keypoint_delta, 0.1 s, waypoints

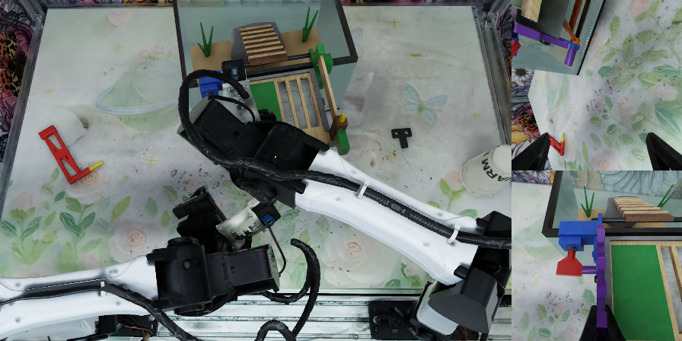R -38 610 311, -14 69 71, 99 2 17, 7. L -79 688 176, 0 66 75, 49 65 -58, 91. Camera 844, -1 94 34, 100 2 0

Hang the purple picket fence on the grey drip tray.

R499499502486503495515503500 L500500499497497503502502498
